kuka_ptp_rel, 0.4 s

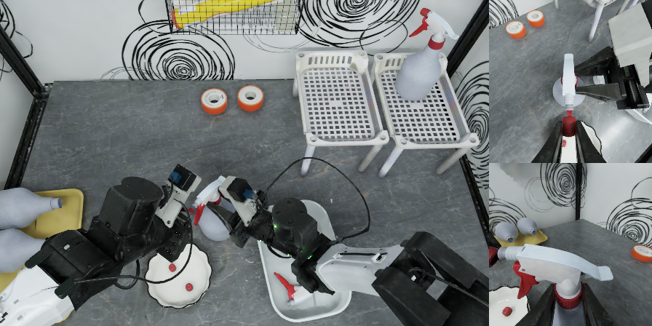R joints 43 104 38 55 -13 -2, 322 48 149, 54 82 -18, 83 -55 -2, 31. L joints -37 68 53 -31 0 0, 268 99 201, 56 -42 -71, -59 -81 1, 15. Camera 6 1 845, 50 -1 -87, -2 -100 0

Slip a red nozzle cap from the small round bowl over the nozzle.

R: GRIP(24.4)
L: PTP_REL {A1 0.23, A2 1.88, A3 1.27, A4 0.37, A5 0.25, A6 0.18}
L: GRIP(7.8)
